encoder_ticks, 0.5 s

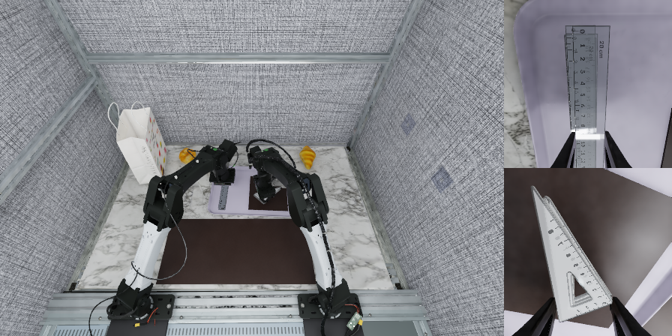R joints 26 135 115 -70 0 101, 413 -106 35, -1 -1 -100, -97 -25 1, 54. L joints -28 140 124 -62 -3 -23, 469 63 48, 22 -5 -97, -8 -100 3, 27. Camera -126 -52 876, 64 0 -77, -1 -100 0
2342,3583,3359,1250,2051,3197,54,1726,3641,3463,1346,2009,1782,27

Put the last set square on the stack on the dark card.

2348,3576,3361,1247,2043,3210,42,1723,3641,3456,1344,1985,1778,16
